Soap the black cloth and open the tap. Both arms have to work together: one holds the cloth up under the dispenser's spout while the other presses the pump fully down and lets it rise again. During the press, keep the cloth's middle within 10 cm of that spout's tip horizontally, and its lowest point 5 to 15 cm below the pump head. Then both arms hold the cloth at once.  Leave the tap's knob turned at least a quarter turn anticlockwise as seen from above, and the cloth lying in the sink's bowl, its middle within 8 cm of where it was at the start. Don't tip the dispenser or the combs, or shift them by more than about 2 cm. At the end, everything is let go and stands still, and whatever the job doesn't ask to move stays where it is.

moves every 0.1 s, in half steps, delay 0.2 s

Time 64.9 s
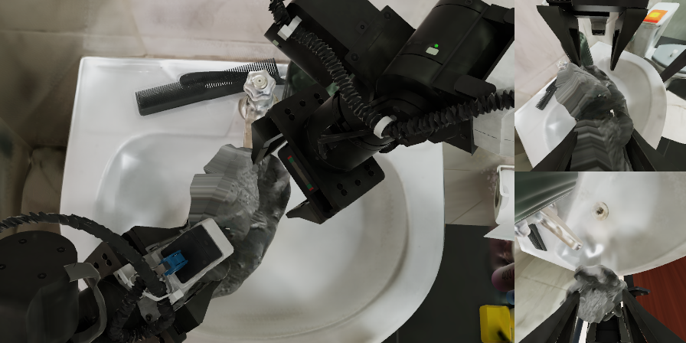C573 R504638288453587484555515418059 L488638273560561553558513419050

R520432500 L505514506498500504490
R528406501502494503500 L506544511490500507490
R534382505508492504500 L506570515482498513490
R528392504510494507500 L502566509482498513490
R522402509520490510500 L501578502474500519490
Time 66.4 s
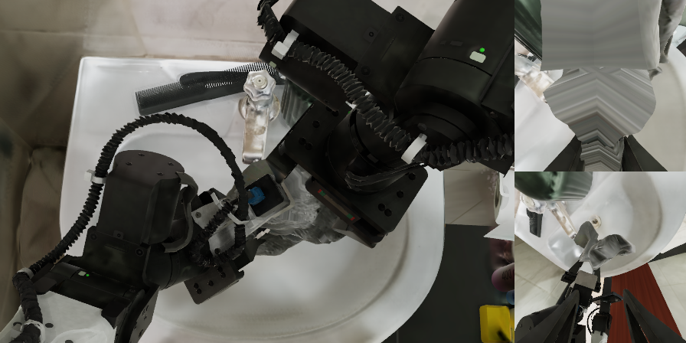C573 R511626282469595491578520440058 L499663283555576534549503413035

R491440574571486511500 L477596473471478525467
R494438578576484510493 L481592454467484523478
R493436580577484509493 L479582446467488520478
R490436583574484509494 L475562444469492519521
R488438584573484507500 L475552444469494516521
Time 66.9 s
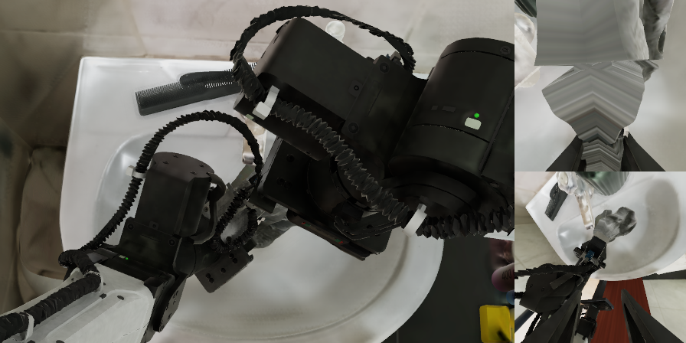C573 R507626280468595506588532466051 L496676288542583537560506420034

R486442588568480504500 L474548439469496516540
R486446588563478500500 L472552431468498517534
R483452590556476495500 L462542416463498518523
R479460591553474490500 L450530405462498519506
R476466591549474488500 L439506393462498519500
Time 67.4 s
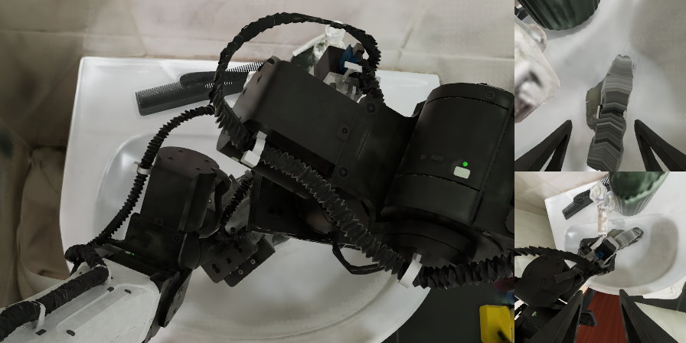C573 R505626282470594518594532491049 L497675291542581541562508422084

R482474586546478485500 L429486383462498519500
R490474580542482486500 L424490377459500519500
R492470579540484487500 L416498373458498517500
R498468574536494491500 L430530375453500518500
R510486580535496483500 L434518377458500511500
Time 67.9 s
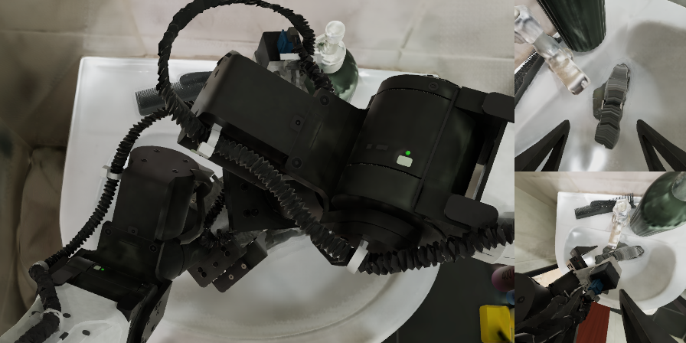C573 R498626285470593523594526520049 L492662288541579546564511424087

R522500589535498476500 L435504381463500508500
R524510595538496471500 L427486380470496500500
R538522607541500464500 L429472386478494494500
R559542621542504453500 L438468391482496486500
R586558630540518447500 L465486404480502487500
